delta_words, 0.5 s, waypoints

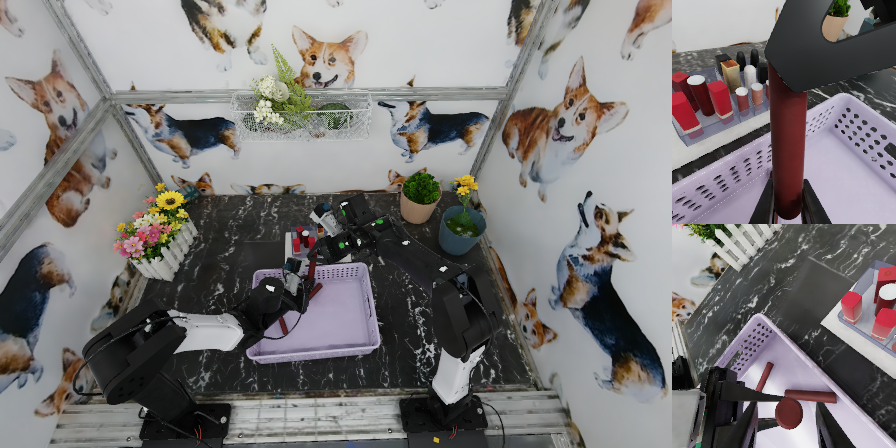R -53 708 483, -75 65 12, 53 49 70, 40. L -74 780 443, 55 36 75, 83 -15 -53, 18. Camera 889, 0 77 64, 100 0 0

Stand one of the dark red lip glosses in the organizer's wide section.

R down 2 away 1 tipaway 0 close 3 L right 0 close 15
